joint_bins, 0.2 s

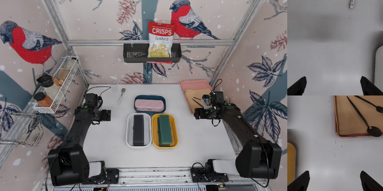R joints -4 77 60 -48 -2 -3, 314 -316 152, 42 3 -91, 0 -100 -3, 88. L joints 5 75 59 -48 2 4, 308 329 154, 42 0 -91, 1 -100 1, 91. Camera -128 74 882, 64 -1 -77, -2 -100 1

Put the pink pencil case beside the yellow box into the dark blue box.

128 128 128 128 128 128 249 128 128 128 128 128 128 255
